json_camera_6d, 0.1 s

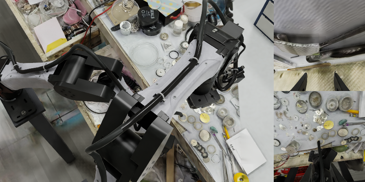R 140 23 778, -1 44 90, 33 85 -42, 30. L -68 183 1004, -42 41 81, 8 91 -41, 44. Camera 823, 0 -44 -90
{"right": {"position": [0.140, 0.023, 0.778], "rotation": [0.943, -0.295, 0.153, 0.333, 0.846, -0.416], "gripper": 0.030}, "left": {"position": [-0.068, 0.183, 1.004], "rotation": [0.903, 0.109, 0.415, 0.081, 0.906, -0.414], "gripper": 0.044}}

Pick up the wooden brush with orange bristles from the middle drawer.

{"right": {"position": [0.140, 0.023, 0.778], "rotation": [0.943, -0.295, 0.154, 0.333, 0.846, -0.417], "gripper": 0.030}, "left": {"position": [-0.071, 0.186, 1.011], "rotation": [0.901, 0.110, 0.420, 0.081, 0.907, -0.412], "gripper": 0.043}}
